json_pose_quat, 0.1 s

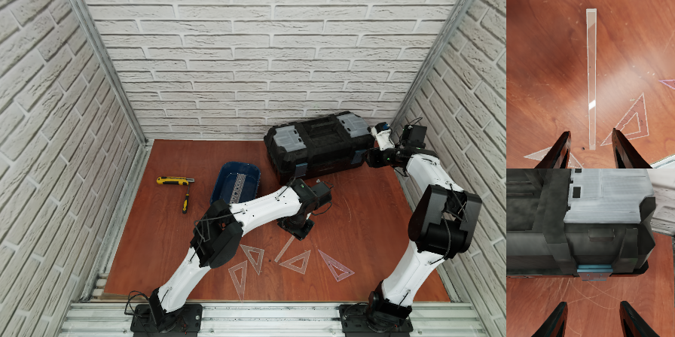R 511 -386 170, 70 21 -68, 28 -96 -1, 48. L 245 -81 74, 4 -3 -100, -62 -78 0, 42. Camera -118 53 878, 62 0 -78, 0 -100 0
{"right": {"position": [0.511, -0.386, 0.170], "rotation": [0.062, -0.908, -0.129, -0.393], "gripper": 0.048}, "left": {"position": [0.245, -0.081, 0.074], "rotation": [0.008, 0.944, -0.329, 0.024], "gripper": 0.042}}

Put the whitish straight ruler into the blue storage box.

{"left": {"position": [0.246, -0.082, 0.068]}}
